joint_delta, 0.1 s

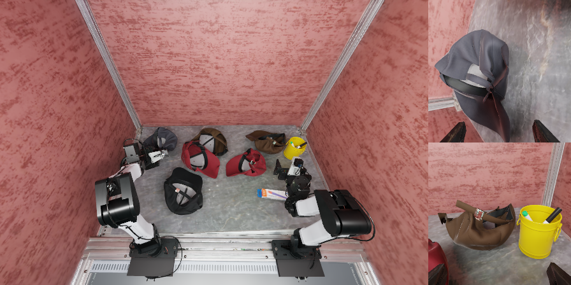R joints 0 89 10 74 6 3, 363 -320 149, 99 -10 -7, -10 -100 -2, 90. L joints 20 95 51 2 24 82, 427 376 110, 76 -17 -63, -64 -34 -69, 61. Camera -117 60 890, 63 -1 -77, 1 -100 1

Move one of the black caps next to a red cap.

L497515511501499521499
